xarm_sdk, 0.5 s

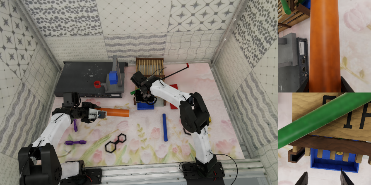R 384 -27 84, 26 10 -96, 3 -100 -9, 49. L 306 222 118, 43 -53 -73, -82 13 -57, 42. Camera -138 5 928, 57 -1 -82, -5 -100 -2
right.set_servo_cartesian([384.3, -27.5, 84.2, -174.4, -15.4, 0.1])
right.set_gripper_position(459)
left.set_servo_cartesian([305.8, 222.3, 118.2, -142.4, -22.2, -114.9])
left.set_gripper_position(395)

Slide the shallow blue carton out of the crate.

right.set_servo_cartesian([379.0, -42.7, 74.4, -180.3, -14.1, -0.8])
right.set_gripper_position(468)
left.set_servo_cartesian([300.6, 218.3, 120.8, -142.0, -24.0, -116.4])
left.set_gripper_position(0)
